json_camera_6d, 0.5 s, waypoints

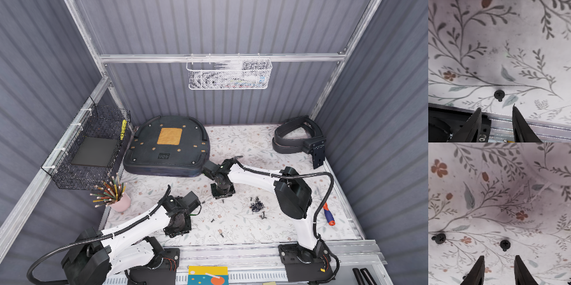R 35 257 879, -3 62 78, 98 -14 15, 33. L -143 375 784, -2 65 76, 98 -14 14, 33. Camera 881, -1 -64 -77
{"right": {"position": [0.035, 0.257, 0.879], "rotation": [-0.205, -0.769, 0.606, 0.978, -0.143, 0.150], "gripper": 0.033}, "left": {"position": [-0.143, 0.375, 0.784], "rotation": [-0.200, -0.747, 0.635, 0.980, -0.140, 0.144], "gripper": 0.033}}

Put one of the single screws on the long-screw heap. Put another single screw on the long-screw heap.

{"right": {"position": [0.044, 0.281, 0.899], "rotation": [-0.203, -0.743, 0.637, 0.979, -0.161, 0.124], "gripper": 0.033}, "left": {"position": [-0.140, 0.392, 0.805], "rotation": [-0.199, -0.747, 0.634, 0.980, -0.151, 0.130], "gripper": 0.033}}
